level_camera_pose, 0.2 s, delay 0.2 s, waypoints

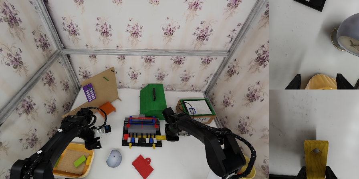R 220 817 360, 3 100 6, -2 6 -100, 25. L -210 741 296, 32 95 1, 34 -10 -93, 54. Camera 851, 0 72 70, 100 1 0
R555704340503600506498506400025 L448685324532595501534490407054

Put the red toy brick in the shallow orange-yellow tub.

R553706341500600505497505400000 L472692341551586499502498400054
